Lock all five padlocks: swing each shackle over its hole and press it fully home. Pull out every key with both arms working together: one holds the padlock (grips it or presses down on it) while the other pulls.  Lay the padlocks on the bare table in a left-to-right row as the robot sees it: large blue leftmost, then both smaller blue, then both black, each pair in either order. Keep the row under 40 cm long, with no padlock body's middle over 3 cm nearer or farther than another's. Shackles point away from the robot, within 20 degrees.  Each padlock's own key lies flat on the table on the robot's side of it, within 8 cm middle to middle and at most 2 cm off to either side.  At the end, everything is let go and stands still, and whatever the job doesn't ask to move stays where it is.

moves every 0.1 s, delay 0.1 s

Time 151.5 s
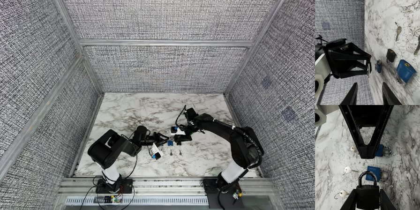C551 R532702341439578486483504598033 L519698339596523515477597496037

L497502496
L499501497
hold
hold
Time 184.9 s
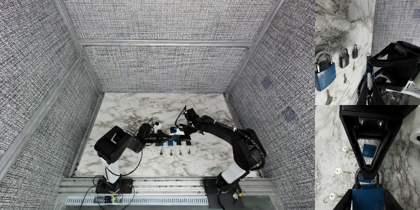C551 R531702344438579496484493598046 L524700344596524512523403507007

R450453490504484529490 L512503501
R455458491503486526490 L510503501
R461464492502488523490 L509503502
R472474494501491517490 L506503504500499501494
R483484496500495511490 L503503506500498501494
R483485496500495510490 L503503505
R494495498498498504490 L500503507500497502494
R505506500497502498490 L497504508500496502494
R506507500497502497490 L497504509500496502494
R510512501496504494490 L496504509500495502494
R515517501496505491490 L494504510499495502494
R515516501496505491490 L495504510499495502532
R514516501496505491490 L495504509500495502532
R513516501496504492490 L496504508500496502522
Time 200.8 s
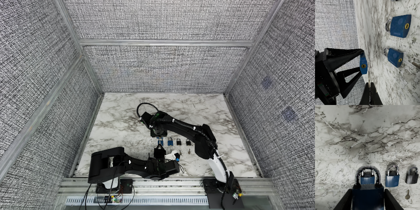C551 R505703349509597522599490502046 L506699332501536593497593464001

R473519493510502500490 L469517490482499500499
R471517495511502501490 L466522489481499502499
R472513498512503502490 L468523489481499502499
R473510499513503503490 L472522489481500502499
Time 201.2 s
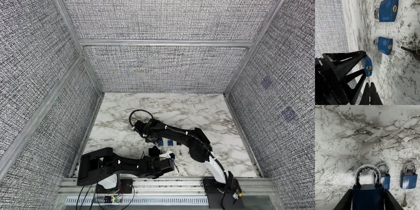C551 R497709345511595529599487502046 L498703330501550587498587450001

R479510501511503503490 L478521490484500501499
R484511502510503502490 L484520491486500501499
R490512504507503502490 L491518493490500502499
R494512505505502502490 L494516495493500501499
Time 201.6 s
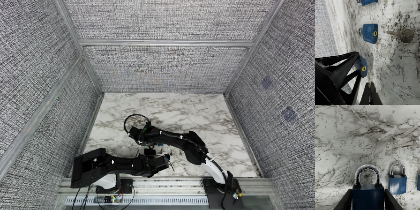C551 R491713344511592537599488501046 L492709328500562579499579438001

R496511505504502502490 L496515496496500501499
R499512503503501501490 L496515497
R501514501 L499512498
R502516500 L500510499
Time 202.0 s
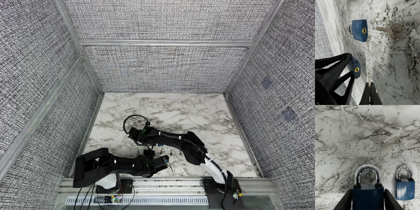C551 R489715345509591540600490500046 L490713328499564576497576436001

R502515500 L501509499
R502514500 L500507499
R503513500 L500506499
R502512500 L500505499
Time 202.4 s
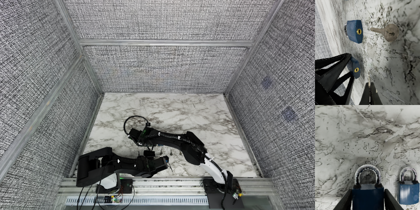C551 R489717345509591540600491500046 L491715328499564576497576436001

R503510500 L499505499
R503510500 L498504499
R504509500 L498502499
R504508499 L498502498
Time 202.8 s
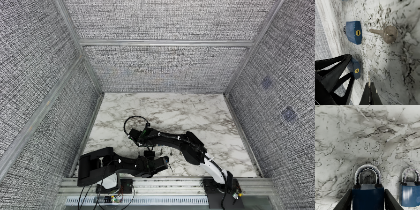C551 R489718345508591540600491500046 L491716328500564577498577436001

R504508499 L498502498
R504508500 L498502499
R504508500 L498502499
R504508499 L498502499
R504508499 L498502498
R504508500 L498502498
R504508500 L498502499
R504507499 L498502499
R504507500 L498502499
R504507500 L498502499
R504507499 L498502499
R504508499 L498501499
R504507499 L498501499
R504507500 L498500499
R504507500 L498500499
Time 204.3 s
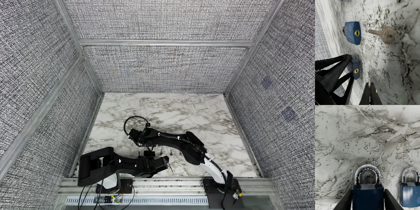C551 R489718345508591540600491500046 L491716327500565576499576435001

R504507499 L498500499
R504507500 L498500499
R504507500 L498500499
R504507500
R504507500
R504507500
